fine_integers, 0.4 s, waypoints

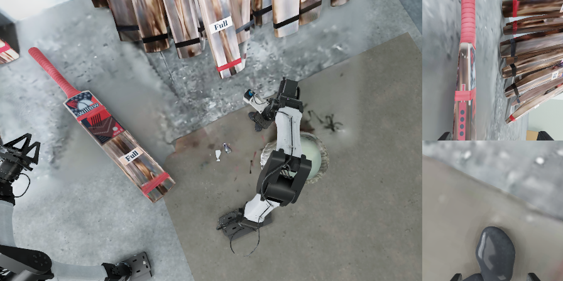R 345 -460 53, 29 16 -94, 44 -90 -1, 49. L 544 330 167, 72 -61 -32, 15 -31 94, 65. Camera 176 -181 947, 16 -7 -98, -39 -92 0
34485,-45955,5267,-29359,-6772,-4994,4876,54367,32978,16685,18243,7012,6783,6463

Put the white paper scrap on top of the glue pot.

31623,-38474,7962,-30830,-1163,-2596,4966,54366,32979,16679,18261,7015,6782,6612
